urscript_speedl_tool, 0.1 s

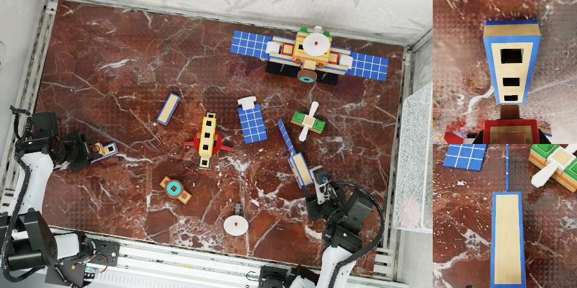R 263 1258 105, -27 71 66, 93 0 37, 47. L -342 1296 210, 47 87 17, -37 1 93, 31. Camera 1361, 0 98 17, 100 0 0

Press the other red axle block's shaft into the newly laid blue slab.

speedl(in_tool([0.000, 0.000, 0.000, 0.00, 0.00, 0.00]), a=5) # right
rq_move(126) # right
speedl(in_tool([0.025, 0.019, 0.033, -0.05, 0.01, 0.07]), a=5) # left
rq_move(255) # left
